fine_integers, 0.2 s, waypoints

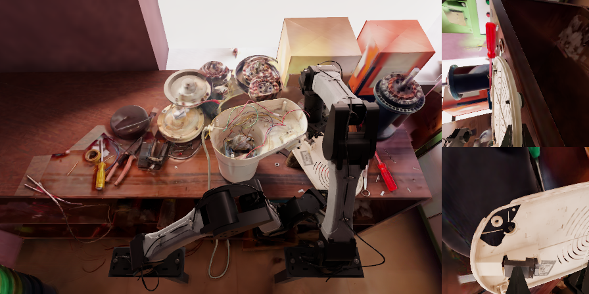R 398 -270 65, -22 -15 -96, -82 -51 27, 0. L 206 -300 16, 52 -79 -33, -20 26 -94, 10. Camera -93 20 858, 50 2 -87, 0 -100 -2
39797,-26964,6493,25336,-14034,-1807,0,20620,-30025,1603,-6910,22238,-15918,994

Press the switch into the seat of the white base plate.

38463,-27047,3607,25129,-13929,-2830,0,20660,-30022,1715,-6816,22235,-15847,0
